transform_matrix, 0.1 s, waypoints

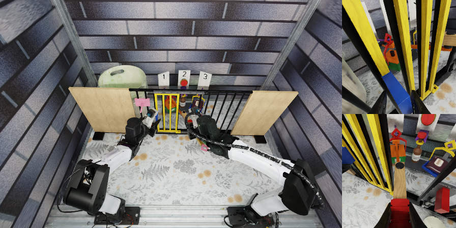R 365 -35 224, 81 34 -47, 39 -92 1, 23. L 412 139 199, 83 -52 -21, -55 -81 -19, 34. Camera -128 70 886, 64 -1 -77, 0 -100 1
right matrix: 0.428 0.393 0.814 0.365 0.191 -0.919 0.344 -0.035 0.883 0.008 -0.469 0.224; gripper: 0.023
left matrix: 0.076 -0.552 0.830 0.412 -0.272 -0.812 -0.516 0.139 0.959 -0.187 -0.212 0.199; gripper: 0.034

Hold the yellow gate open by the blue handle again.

right matrix: 0.421 0.402 0.813 0.372 0.193 -0.916 0.352 -0.031 0.886 0.009 -0.463 0.222; gripper: 0.000
left matrix: 0.053 -0.528 0.847 0.415 -0.278 -0.823 -0.496 0.144 0.959 -0.209 -0.190 0.205; gripper: 0.033
